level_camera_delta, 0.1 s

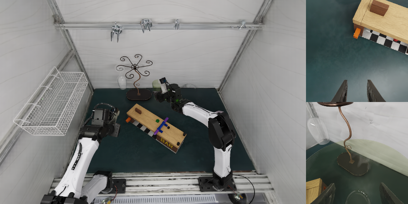R 43 662 662, -54 33 77, 82 0 57, 70. L -205 695 392, 15 82 55, 97 -1 -25, 30. Camera 887, 1 76 65, 100 -1 0

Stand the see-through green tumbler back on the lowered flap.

R486488473505499503495 L500500500500500500501
